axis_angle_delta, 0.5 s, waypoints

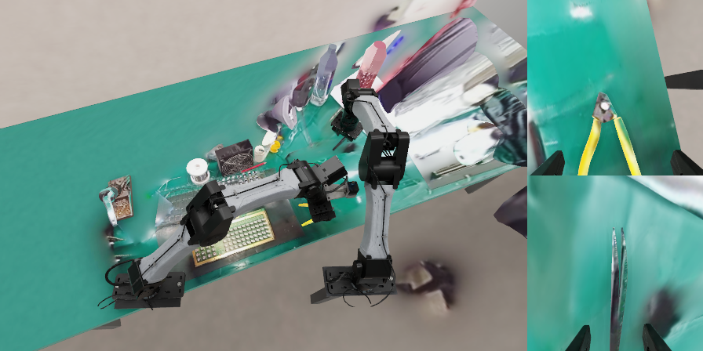R 511 -339 36, 14 -12 -98, -66 -75 0, 41. L 215 -219 72, 0 -43 -90, -100 -8 4, 82. Camera -110 -3 895, 47 -3 -88, -3 -100 2

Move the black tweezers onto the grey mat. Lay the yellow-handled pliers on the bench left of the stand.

right position: -0.1 -0.2 0.0; rotation: -0.46 0.16 -0.88 0.5; gripper: 4.0
left position: 0.4 0.5 -3.1; rotation: 0.81 -0.52 0.28 4.2; gripper: 8.3
